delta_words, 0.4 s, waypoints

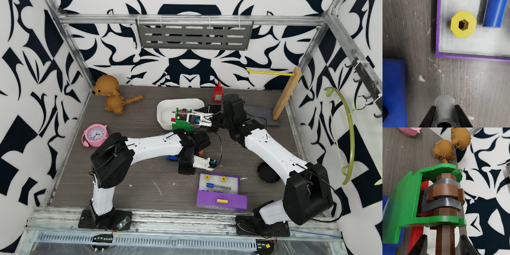R 21 668 517, -73 43 52, 10 -69 71, 34. L -7 867 374, 8 100 0, -9 0 -100, 20. Camera 925, 0 82 57, 100 0 0

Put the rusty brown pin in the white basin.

R left 1 up 4 near 1 tipleft 1 open 1 L left 20 down 13 near 16 ccw 1 tipleft 4 close 20
